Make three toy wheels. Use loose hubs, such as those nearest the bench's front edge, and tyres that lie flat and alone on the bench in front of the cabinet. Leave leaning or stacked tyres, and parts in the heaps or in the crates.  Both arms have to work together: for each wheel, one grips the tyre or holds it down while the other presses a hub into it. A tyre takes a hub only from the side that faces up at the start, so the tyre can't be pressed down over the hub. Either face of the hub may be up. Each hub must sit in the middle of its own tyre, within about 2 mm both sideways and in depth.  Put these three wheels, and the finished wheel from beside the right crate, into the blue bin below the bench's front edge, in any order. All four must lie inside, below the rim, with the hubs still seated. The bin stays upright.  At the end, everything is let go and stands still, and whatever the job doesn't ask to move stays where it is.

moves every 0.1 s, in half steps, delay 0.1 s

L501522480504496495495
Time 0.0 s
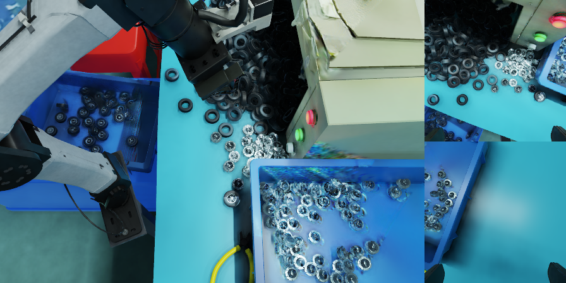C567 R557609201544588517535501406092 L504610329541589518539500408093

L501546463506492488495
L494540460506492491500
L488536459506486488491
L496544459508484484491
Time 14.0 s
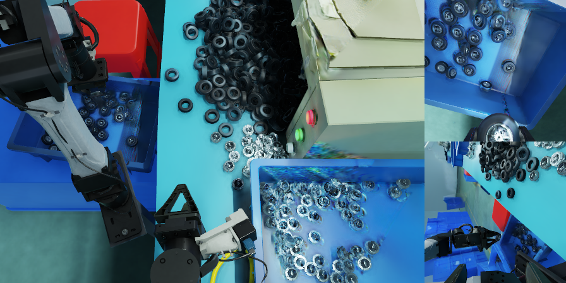C567 R487640285497537593516592464053 L422694365499600499598501519036

R487518519506504513500 L497576492497500495490
R487516524508504511500 L498580494
R489516520507504510500 L501576492
R491520521506504508500 L505578489497498495490
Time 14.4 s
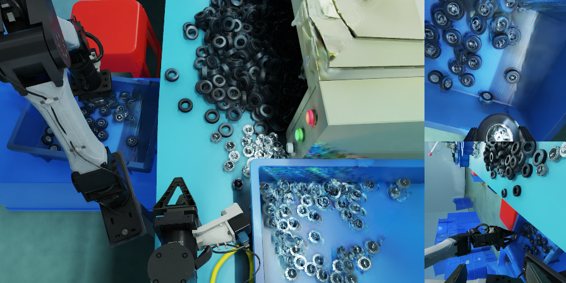C567 R485642288496534594511594467053 L421705365499600499598501518036

R488518525507504507500 L503582493
R488520525506504505500 L503578493
R491524526505504507500 L505582489494498495490
R492522527506504505500 L504584492497498495490
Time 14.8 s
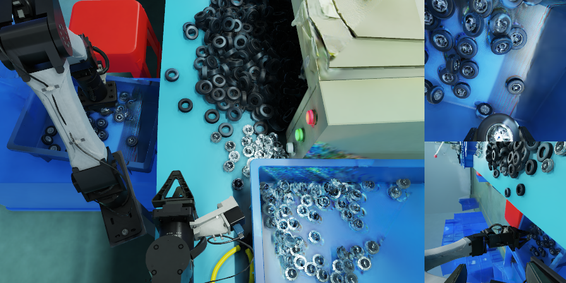C567 R484646294496529596507596472053 L421720364499600498598501518036

R492520527506504505500 L502578496
R492518530506504505500 L501574502
R493514532509504506500 L500568507
R494508533509504506500 L498562511
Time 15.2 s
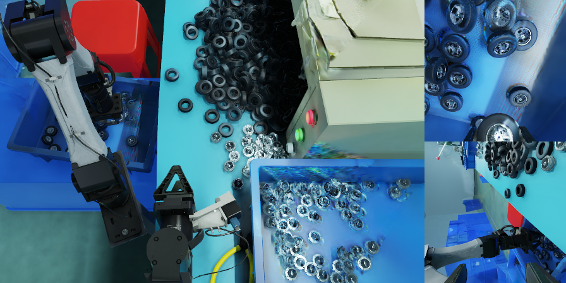C567 R483652297496527596505596473053 L422732362500600496598501518036

R495500531509502506500 L496550515
R495490531511502505500 L495540518
R495480531512502504500 L495534518
R495478531511502502500 L496530515
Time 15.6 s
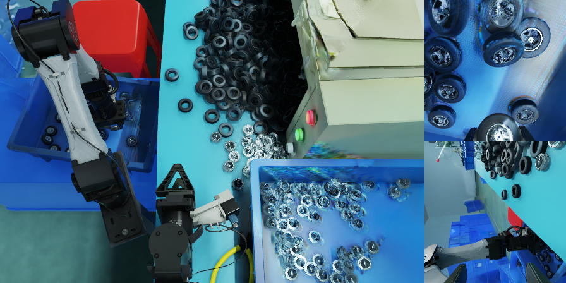C567 R483655299496526596503597474053 L422738362500600496598501518036

R495478528511502502500 L496526515
R494478526511502502500 L496524515
R494478526511502502500 L497522517
R494478526510502503500 L496524515
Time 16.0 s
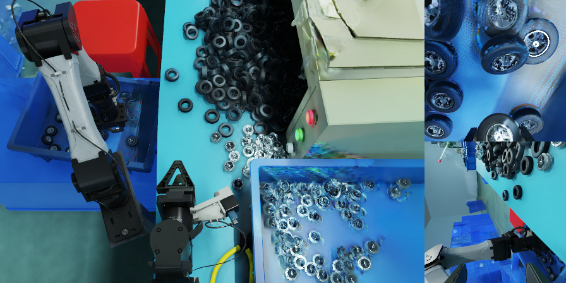C567 R483656301496525597502597475053 L422741362500600496598501518036

R494478526511502502500 L496522515
R493474522511502502500 L498518514
R495476518508502501500 L498510514
R495474518508502501500 L496508515
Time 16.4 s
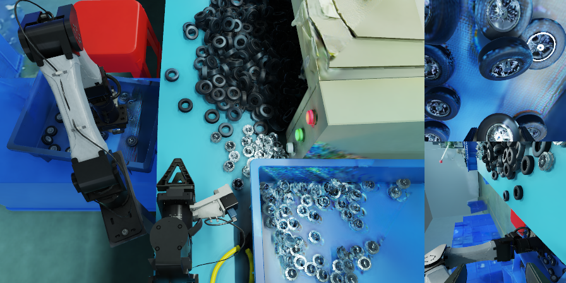C567 R483656302497524597501597476053 L422743361500600496598501518036

R495474518508500501500 L496506515
R495474518508500501500 L496506515
R496480512507500500500 L496506515
R497490507 L499506513
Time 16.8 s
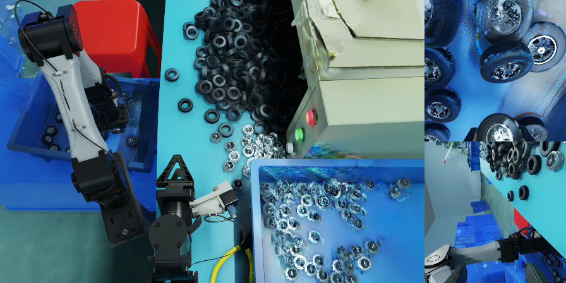C567 R482654304497521598501598479053 L421744363500600497598501519036

R500496503 L500504507
hold
hold
hold
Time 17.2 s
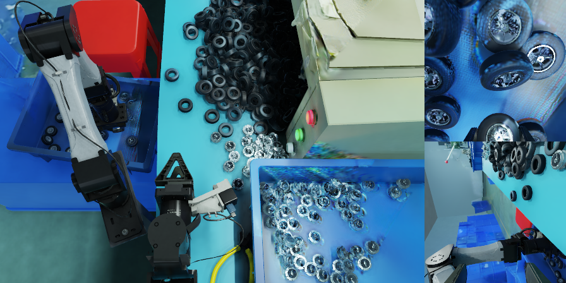C567 R482653304497520598501598480053 L421744364501600498598500519036

hold
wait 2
L500500500500500500516
L500500500500500500516
L500500500500500500510
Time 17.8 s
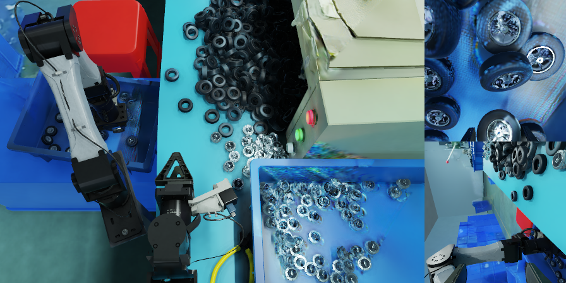C567 R482653304497520598501598480053 L421744364501600498598500519050

hold
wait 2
L500468500
L500436500
L500392503
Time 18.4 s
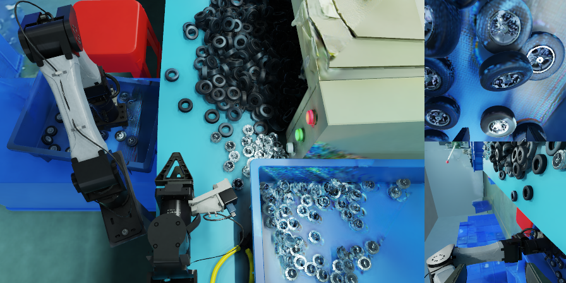C567 R482653304497520598501598480053 L422743362502600495598499519050

L496360515507500503500
L492348520510500503500
L495352513508500504500
L498358504507500503500
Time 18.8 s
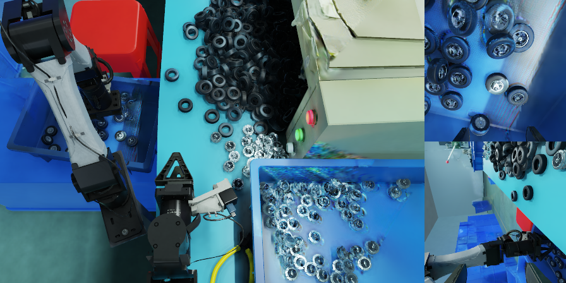C567 R482653304497520598501598480053 L421717364501600496598499519050

L500360503507500503500
L501360502507500503500
L499358508507500503500
L505356518511500505500
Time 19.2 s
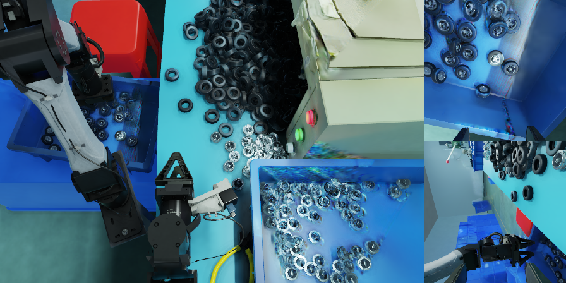C567 R482653304497520598501598480053 L422696361503600493598499519050

L515354524513500505500
L542364514513498505500
L566374510513498505500
L581406504511498505500
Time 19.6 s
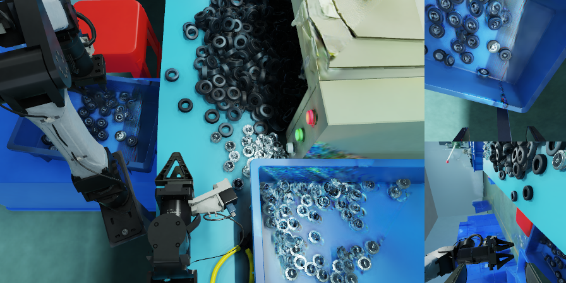C567 R482653304497520598501598480053 L429676361501600495598500518050

L583432503510494503500
L584450497508492501500
L586462493507490503500
L589470491508490501500
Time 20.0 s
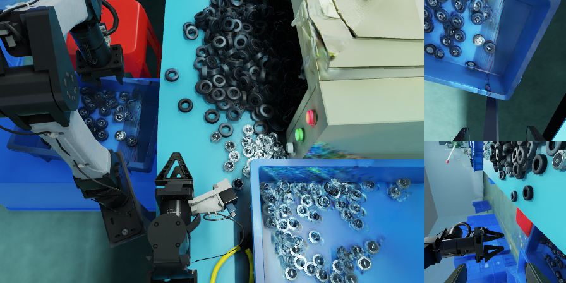C567 R482653304497520598501598480053 L440671361501600496598500518050

L590478485506490501500
L559484483506490501500
L559488476503490500500
L567492467501490502500
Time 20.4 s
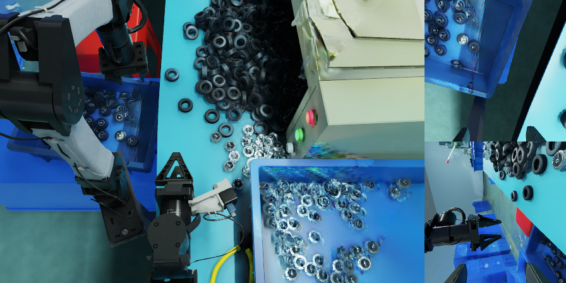C567 R482653304497520598501598480053 L452669360501600498598499520050

L584494460501492502500
L556496465501492502500
L551494464501490502500
L559494458501490502500
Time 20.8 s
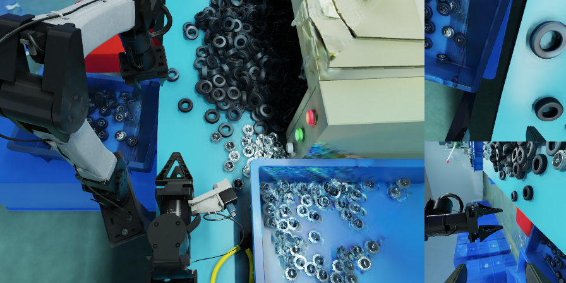C567 R482653304497520598501598480053 L463669357501600498598499521050

L577494453501494502500
L549494463501492502500
L547494459501490502500
L554494455501490502500
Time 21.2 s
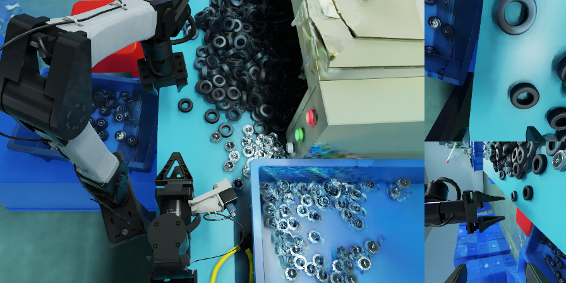C567 R482653304497520598501598480053 L476669352501600497598500522050

L571494445503494500500
L544494459503492500500
L542494456501490502492
L549494448501490502492
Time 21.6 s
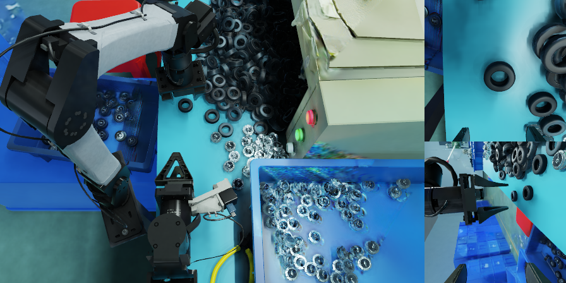C567 R482653304497520598501598480053 L484669347501600497597500523046

L565496439502492503500
L540494457504492502500
L540494460503490500500
L549494455503490500500
